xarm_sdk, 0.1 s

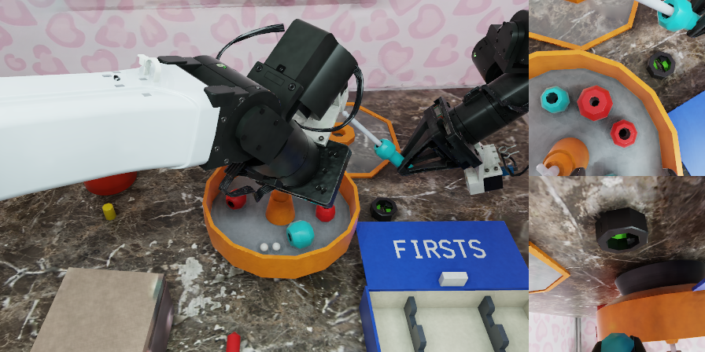R 414 -218 99, 4 68 -73, -98 18 11, 15. L 338 -69 152, 49 -39 -78, -55 -83 8, 44. Camera -56 19 543, 71 -4 -70, -6 -100 0
right.set_servo_cartesian([413.8, -217.6, 98.6, 171.4, 42.1, -106.5])
right.set_gripper_position(136)
left.set_servo_cartesian([337.7, -68.5, 151.5, 174.1, -38.3, -29.6])
left.set_gripper_position(385)

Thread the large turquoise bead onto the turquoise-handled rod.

right.set_gripper_position(2)
left.set_servo_cartesian([309.6, -46.6, 157.5, 178.5, -28.1, -52.3])
left.set_gripper_position(393)
